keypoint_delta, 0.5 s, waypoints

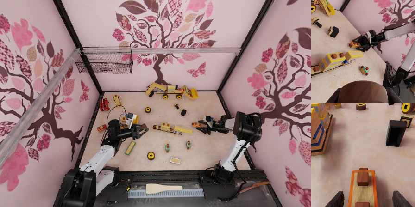R 337 861 488, -85 34 39, 41 -1 91, 58. L -65 690 366, 93 15 35, 36 -67 -65, 51. Camera 887, 0 77 63, 100 0 0

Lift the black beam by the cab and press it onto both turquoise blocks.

R539466488492512472514510525 L500500500495509509505491491
